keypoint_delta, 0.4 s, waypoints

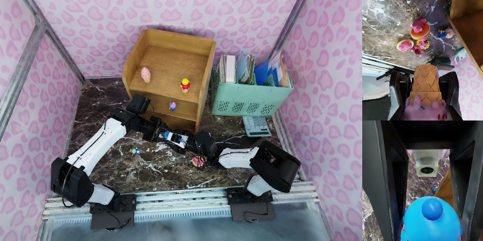R -61 805 351, -89 19 42, 34 -33 88, 51. L -67 771 343, 69 72 -2, 34 -31 89, 39. Camera 972, -1 88 47, 100 1 0

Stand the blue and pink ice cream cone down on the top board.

R500500499498498496501496504 L500500499487512466514487536
